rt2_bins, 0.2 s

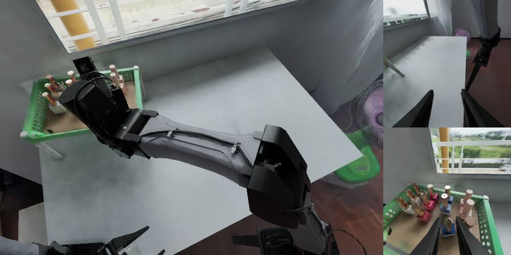R 379 204 213, 85 39 -35, 41 -91 -3, 29. L 26 69 144, 57 -75 -32, -81 -58 -7, 53. Camera 32 -2 622, 48 -6 -87, -7 -100 3

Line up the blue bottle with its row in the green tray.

0 128 128 128 129 129 127 174 128 128 128 128 128 128 105
